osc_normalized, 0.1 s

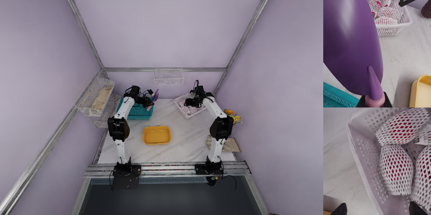R 488 -203 189, 42 30 -86, 12 -96 -27, 75. L 464 126 239, 25 -78 -58, -92 -37 10, 19. Camera -127 54 891, 64 -1 -77, -1 -100 0

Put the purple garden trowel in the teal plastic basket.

[0.039, -0.058, -0.014, -0.070, 0.014, -0.086, -0.65, 0.037, 0.067, -0.018, 0.100, -0.043, -0.021, 0.86]
